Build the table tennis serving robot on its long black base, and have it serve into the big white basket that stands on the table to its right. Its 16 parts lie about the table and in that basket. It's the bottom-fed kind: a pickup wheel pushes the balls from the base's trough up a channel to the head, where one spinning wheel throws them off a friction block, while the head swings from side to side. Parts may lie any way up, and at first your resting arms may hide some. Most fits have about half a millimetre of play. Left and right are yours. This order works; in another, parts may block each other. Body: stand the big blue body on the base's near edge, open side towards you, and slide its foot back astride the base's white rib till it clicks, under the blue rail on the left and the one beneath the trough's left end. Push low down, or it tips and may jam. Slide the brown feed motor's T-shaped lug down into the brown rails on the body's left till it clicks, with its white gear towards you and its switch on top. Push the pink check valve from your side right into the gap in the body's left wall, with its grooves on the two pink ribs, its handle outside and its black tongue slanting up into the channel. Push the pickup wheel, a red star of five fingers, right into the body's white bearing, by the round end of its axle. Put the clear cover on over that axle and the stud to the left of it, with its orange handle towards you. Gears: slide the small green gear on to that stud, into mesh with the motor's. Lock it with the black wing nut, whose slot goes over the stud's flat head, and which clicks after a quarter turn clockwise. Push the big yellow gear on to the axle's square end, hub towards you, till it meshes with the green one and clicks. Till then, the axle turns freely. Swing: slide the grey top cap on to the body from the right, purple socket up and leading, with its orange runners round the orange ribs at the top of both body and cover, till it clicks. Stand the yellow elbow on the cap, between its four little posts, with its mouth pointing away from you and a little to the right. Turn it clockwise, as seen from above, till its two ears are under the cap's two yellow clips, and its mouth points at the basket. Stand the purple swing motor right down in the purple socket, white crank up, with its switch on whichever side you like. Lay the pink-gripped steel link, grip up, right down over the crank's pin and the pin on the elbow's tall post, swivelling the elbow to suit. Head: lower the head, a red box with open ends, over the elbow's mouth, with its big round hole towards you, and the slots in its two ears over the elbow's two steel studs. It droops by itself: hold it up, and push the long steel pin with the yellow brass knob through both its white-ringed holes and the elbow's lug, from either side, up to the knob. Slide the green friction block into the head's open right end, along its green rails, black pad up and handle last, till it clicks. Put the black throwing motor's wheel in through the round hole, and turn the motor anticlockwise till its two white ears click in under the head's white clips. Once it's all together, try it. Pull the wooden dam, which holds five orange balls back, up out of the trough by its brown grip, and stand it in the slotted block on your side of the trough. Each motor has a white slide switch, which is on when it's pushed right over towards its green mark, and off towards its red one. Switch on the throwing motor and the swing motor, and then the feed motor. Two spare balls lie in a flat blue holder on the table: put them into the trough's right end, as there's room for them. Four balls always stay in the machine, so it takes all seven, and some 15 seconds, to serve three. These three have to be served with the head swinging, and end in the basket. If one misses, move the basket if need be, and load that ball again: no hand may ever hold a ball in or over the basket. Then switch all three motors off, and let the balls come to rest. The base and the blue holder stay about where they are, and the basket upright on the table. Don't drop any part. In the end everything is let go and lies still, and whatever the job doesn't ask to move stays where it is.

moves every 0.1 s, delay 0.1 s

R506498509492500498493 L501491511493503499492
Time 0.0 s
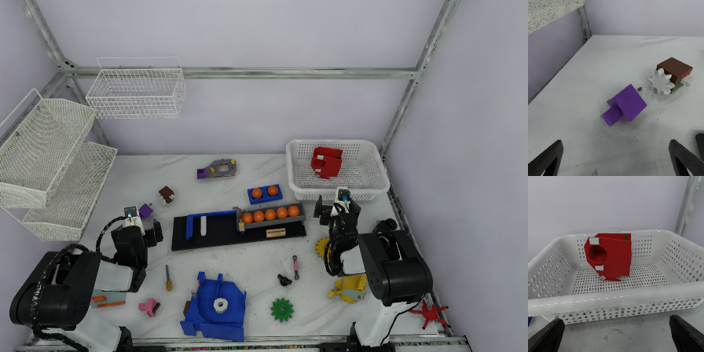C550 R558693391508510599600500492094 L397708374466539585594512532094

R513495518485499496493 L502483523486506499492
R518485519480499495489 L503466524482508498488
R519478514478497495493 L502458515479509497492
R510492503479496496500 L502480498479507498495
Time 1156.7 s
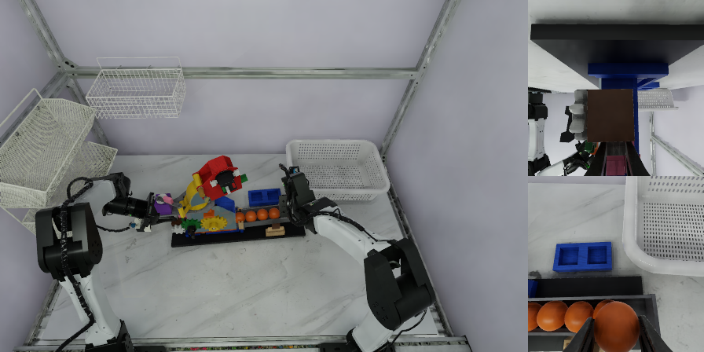C550 R520692386490571570599502512039 L430701374586551509490500600016

L506500501
L509500501
L511500502
L514500502
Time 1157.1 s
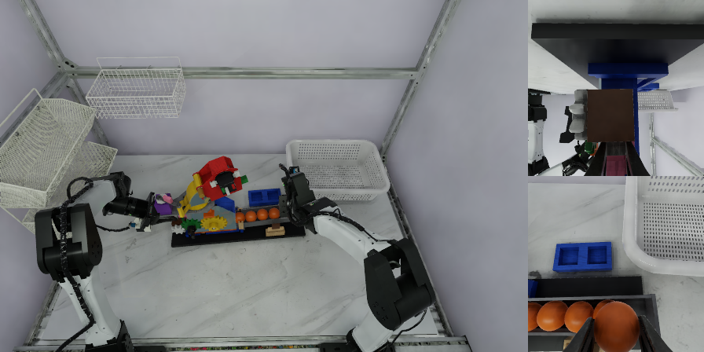C550 R520692386490571570599502512039 L431701374584553509489500599016

L516500503
L517500503500501497500
L516501503500502496500
L515501502500502496500
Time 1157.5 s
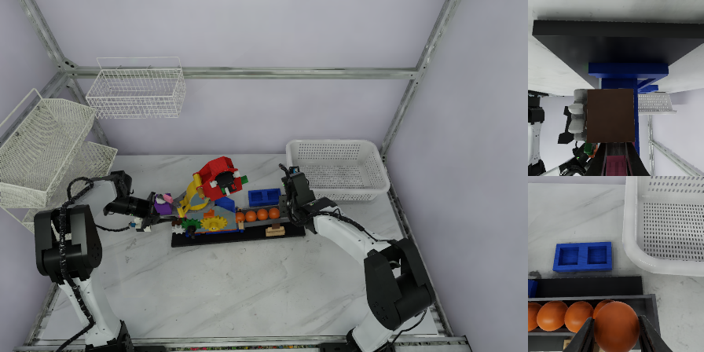C550 R520692386490571570599502512039 L431701374583554510488500599016

L512501502500502496500
L508501502500501496500
L504501501500500496500
L501501501500500496500
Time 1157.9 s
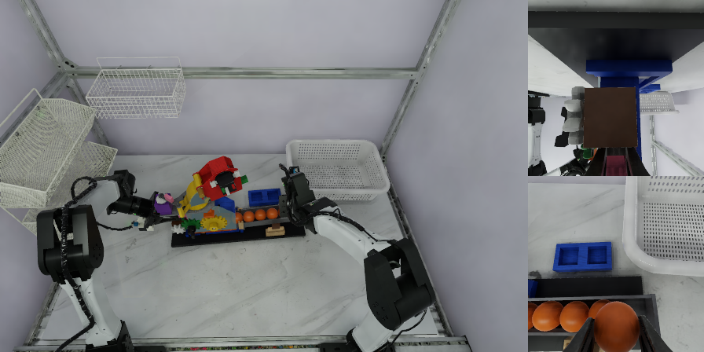C550 R520692386490571570599502512039 L433701375583555509490500599016

L498501500500501496500
L498501500500501496500
L501501500500501496500
L501501501499500496500
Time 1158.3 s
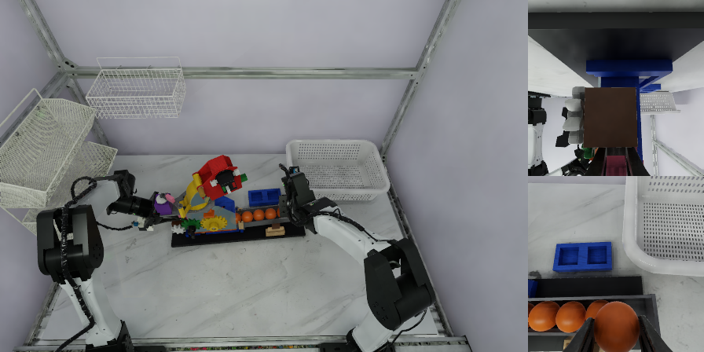C550 R520692386490571570599502512039 L433701374583555509491499600016

L501501501499500496500
L501501501499500496500
L501501501499500496500
L501501501499500496514
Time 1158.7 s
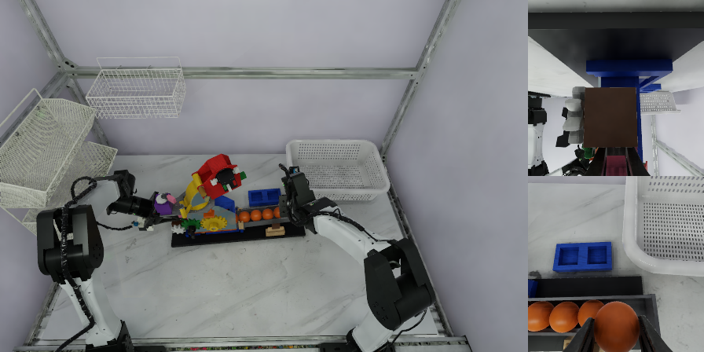C550 R520692386490571570599502512039 L433701374583555509491499600016

L501501501499500496513
L501501501499500496509
L500501501499500496500
L500502501
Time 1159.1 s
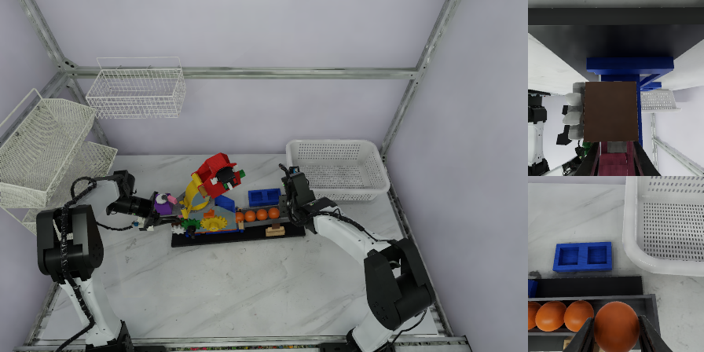C550 R520692386490571570599502512039 L433701374585552508491499600028

L500502501
L497498501
L492496501
L489494501
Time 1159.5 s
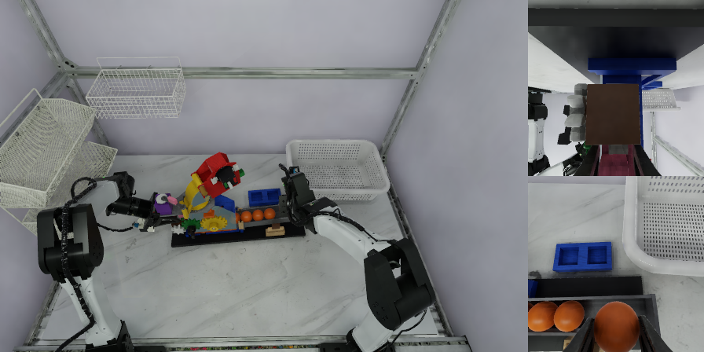C550 R520692386490571570599502512039 L433701374585551508491500600028

L487494500
L492497498
L497500498
L501502498
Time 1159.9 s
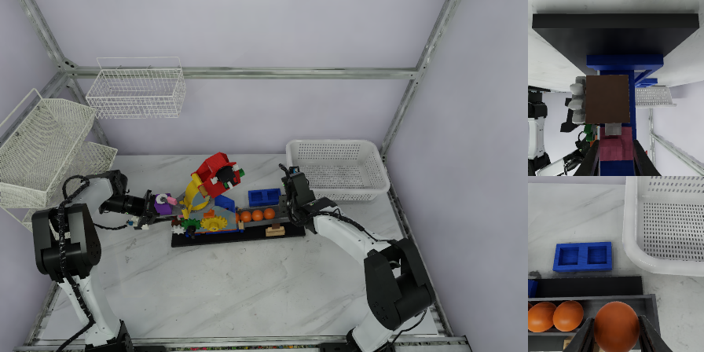C550 R520692386490571570599502512039 L429698375585551509490499599028

L501502499
hold
hold
L501502501
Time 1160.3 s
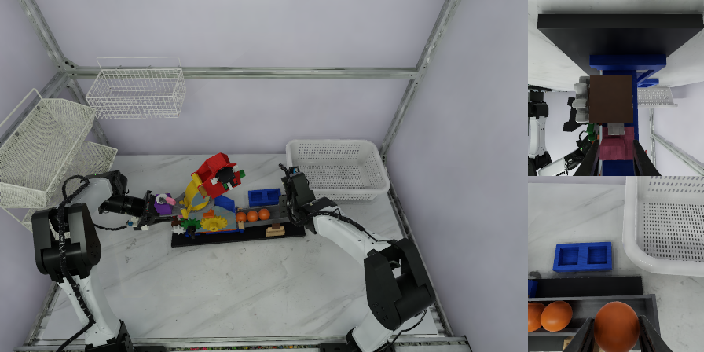C550 R520692386490571570599502512039 L429698374586551509490499600028

L501502501
hold
hold
hold
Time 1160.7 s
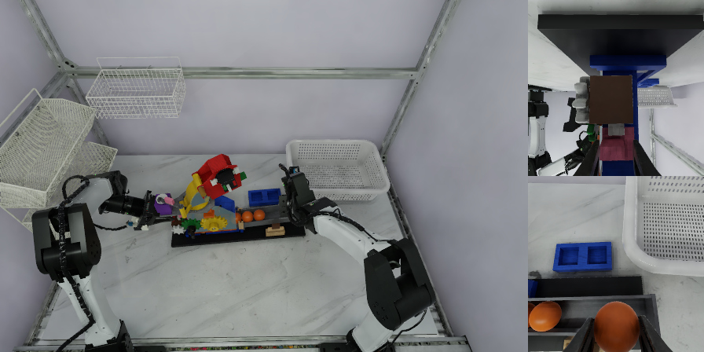C550 R520692386490571570599502512039 L429699374586551509490499600028

hold
hold
hold
hold
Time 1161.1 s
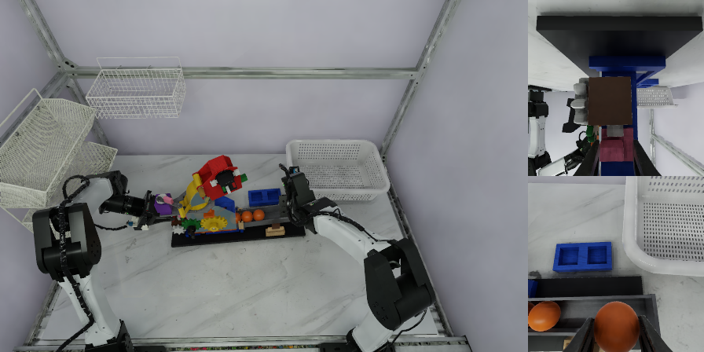C550 R520692386490571570599502512039 L429699374586551509490500600028

hold
R500508500
R500515500
R500515500
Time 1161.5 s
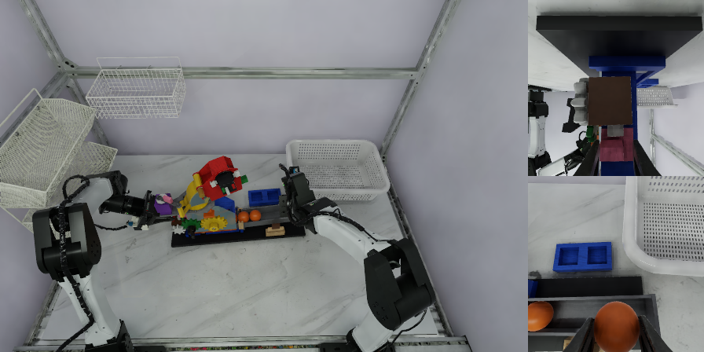C550 R520692386490571570599502512039 L429699374586551509490500600028

R500518501
R499518502
R499518502
R500515501
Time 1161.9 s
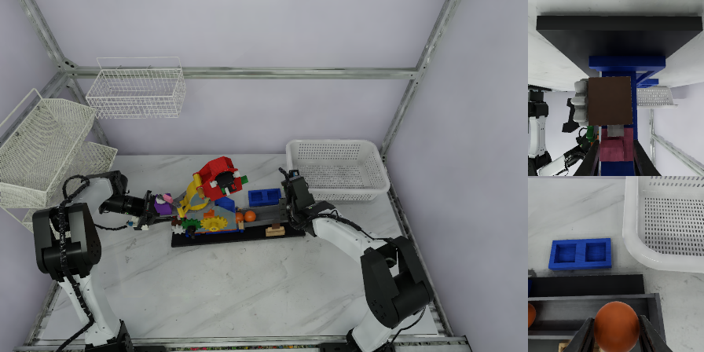C550 R521697386490571570599502512039 L429699374586551509490500600028

R499513502
R499511502
R500514501
R500516500
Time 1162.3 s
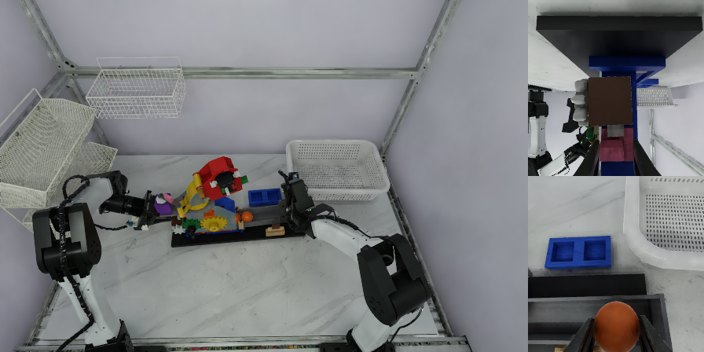C550 R520699386490571570599502512039 L429699374586551509490500600028

R500516500
R500512501
R500509501
R500506501
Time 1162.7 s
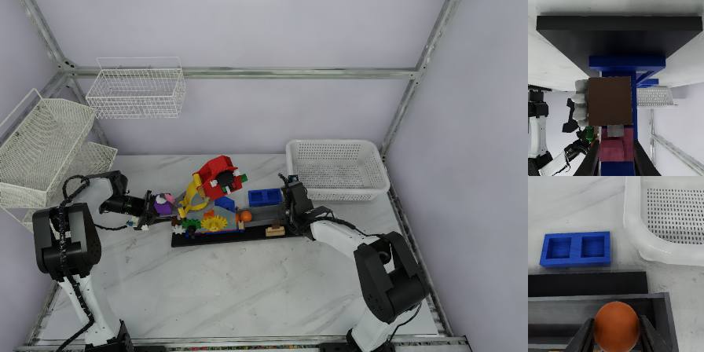C550 R520701386490571570599502512039 L429699374586551509490500600028

R500506500
R500507499
R500507499
R500507499
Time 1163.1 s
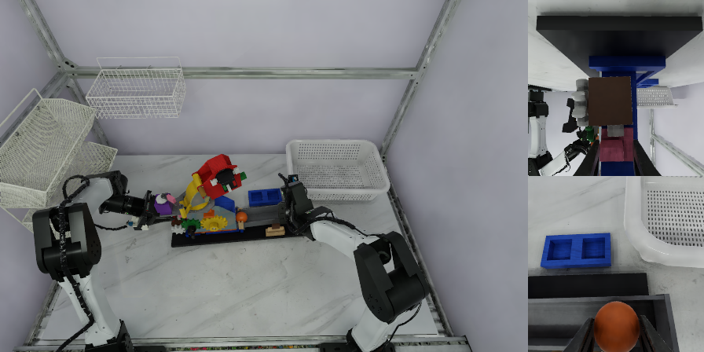C550 R520701386490570570599502512039 L429699374586551509490500600028

R500507499
R501507499
R500507499
R500506499
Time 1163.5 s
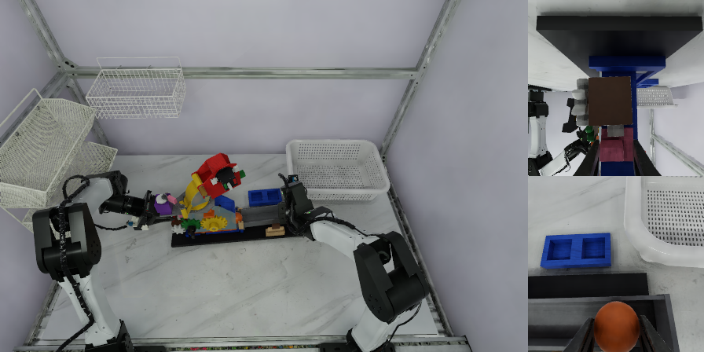C550 R520702386490570570599502512039 L429699374586551509490500600028

R500505500
R500505500
R500505499
R500505499
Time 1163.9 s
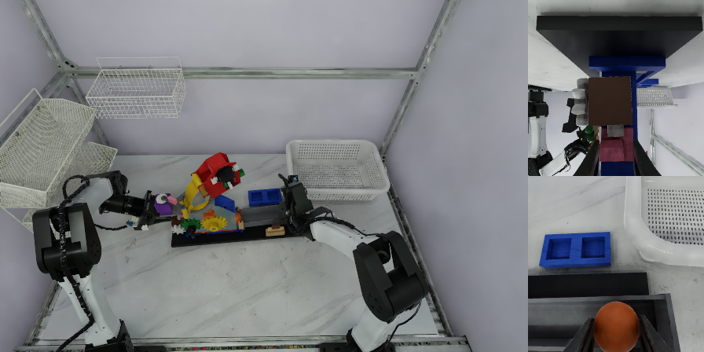C550 R520702386490570570599502512039 L429699374586551509490500600028

R501505499
R500504500
R500504500
R500504500
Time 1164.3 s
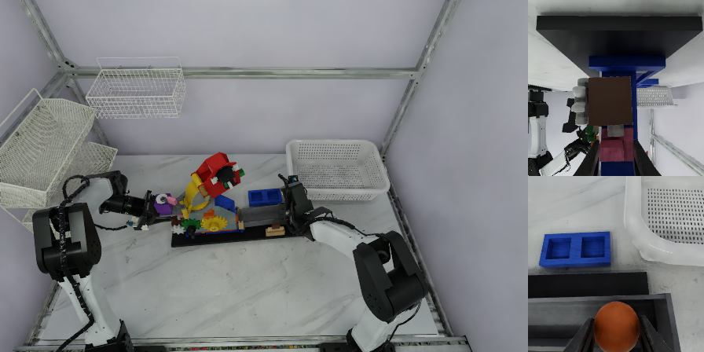C550 R520702386490570570599502512039 L429699374586551509490500600028

R500504500
R500504500
R500503499
R500502499
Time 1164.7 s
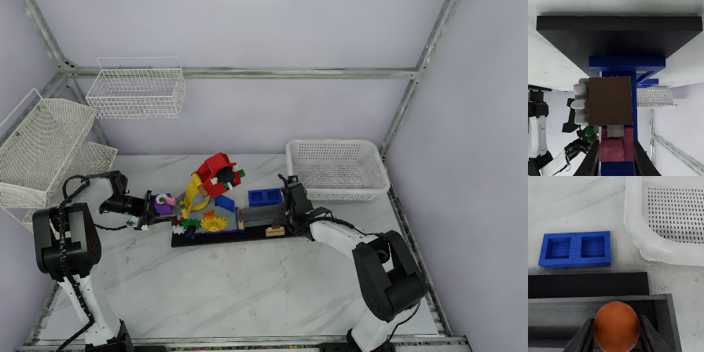C550 R520703386490571570599502512039 L429699374586551509490500600028

hold
hold
R500501500500500499515
R500501500500500499515
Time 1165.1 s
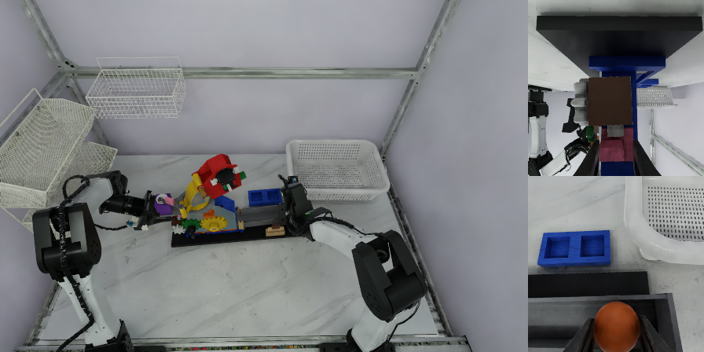C550 R520703386490571570599502512043 L429699374586551509490500600028

R500501500500500500510
hold
hold
hold
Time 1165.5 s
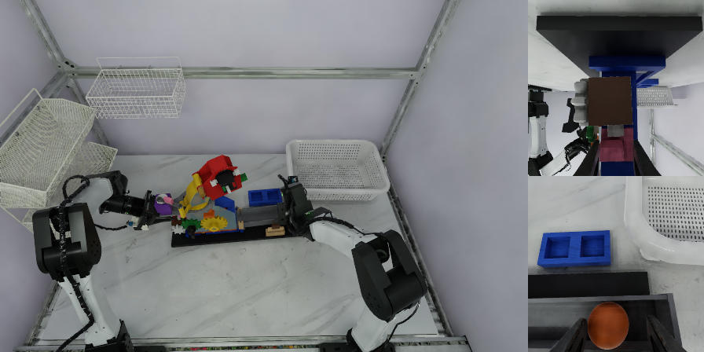C550 R520703386490571570599502512053 L429699374586551509490500600028

R501493497
R501486495
R502478490
R502469485
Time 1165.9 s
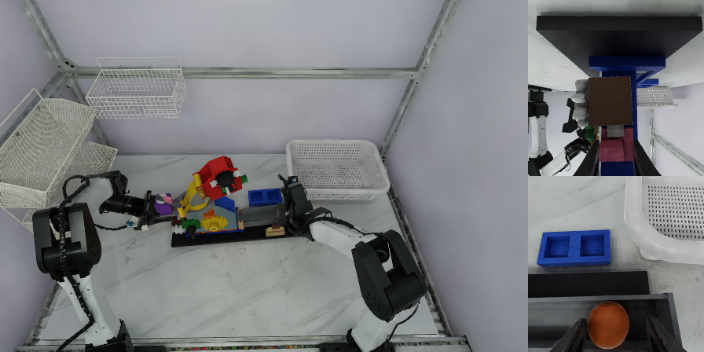C550 R521703386490571569599502512053 L429699374586551509490500600028

R502458480
R502453477
R503464483
R503476490
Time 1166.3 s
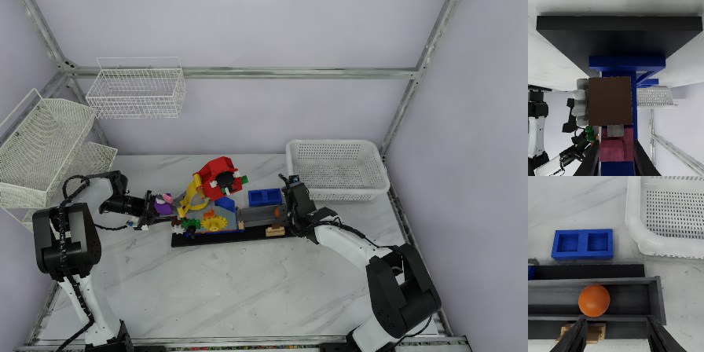C550 R520693380489571570599502514053 L429699374586551509490500600028

R504487496
R503490498
R502488499
R501487500
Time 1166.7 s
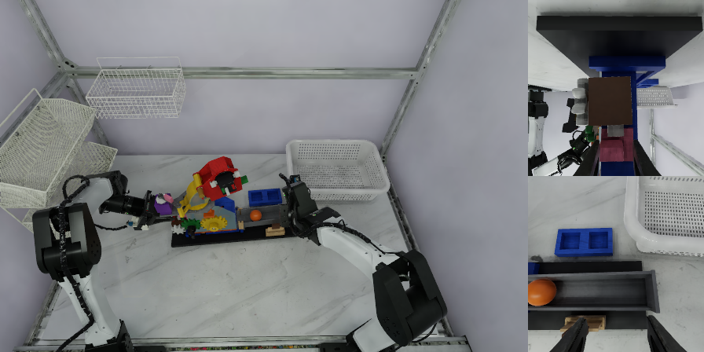C550 R521693379489572569599501514053 L429699374586551509490500600028

R501487501
R501487501
R501486501
R501486501
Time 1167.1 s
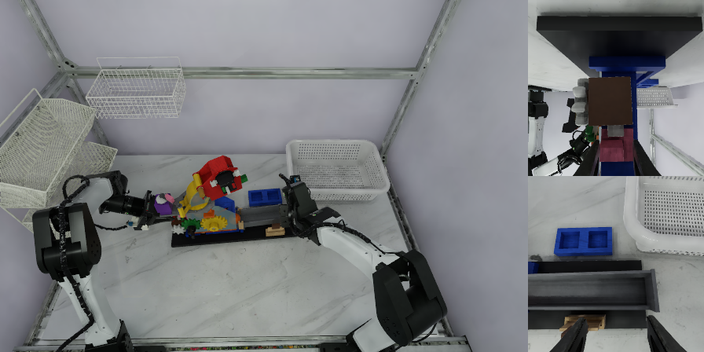C550 R521693378490572569599501514053 L429699374586551509490500600028

R501487501
R501486501
R501486501
R501486501
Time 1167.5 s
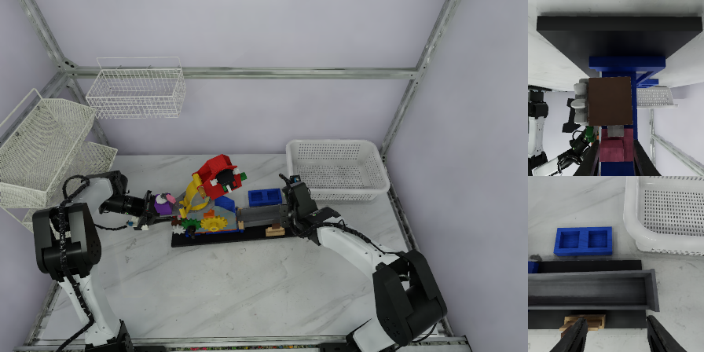C550 R521693378490572569599501514053 L429699374586551509490500600028

R517472496502502501500
R533459491503503501500
R542453491504503502500
R544457493503502501500
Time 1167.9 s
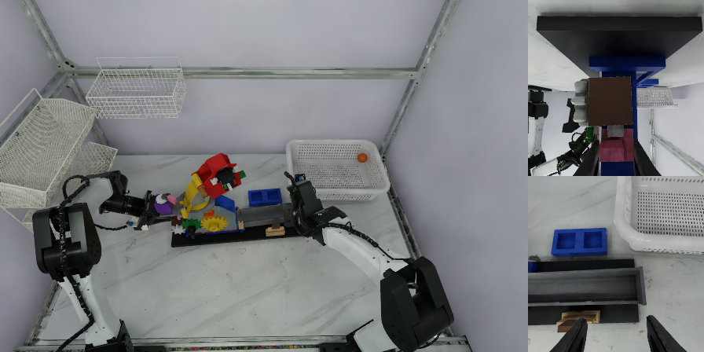C550 R529686377492570571600502509053 L429699374586551509490500600028

R538469493501500500500
R535478490
R535478488500498499500
R534475488502497500500
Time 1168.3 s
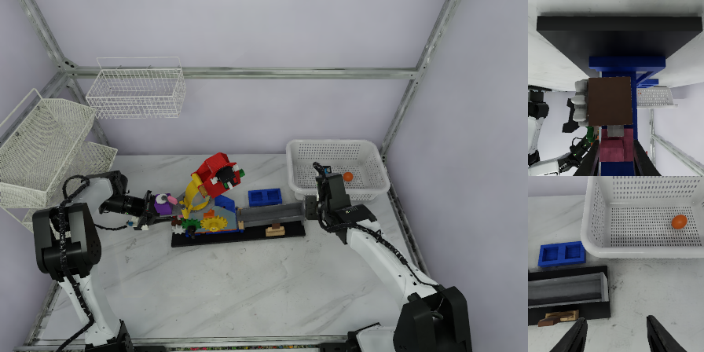C550 R541679376494569572600503505053 L429699374586551509490500600028

R533472486503497500500
R532473484503497500500
R528476483503497499500
R517480487502496499500
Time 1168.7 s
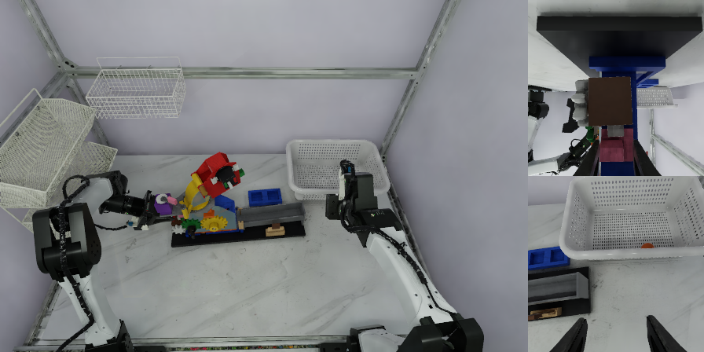C550 R556671372497567574600502501053 L429699374586551509490500600028

R512483488502495499500
R511485488502496500500
R511484488502496500500
R510484489503497500500
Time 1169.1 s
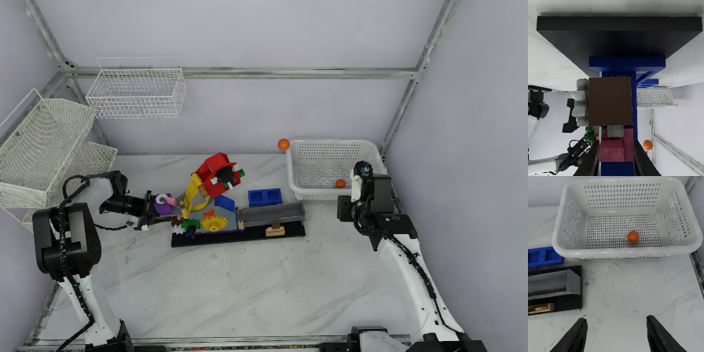C550 R560669370497566575600502502053 L429699374586551509490500600028

R506486491502497500500
R504487492502497500500
R504487493502497500500
R504486493503497500500
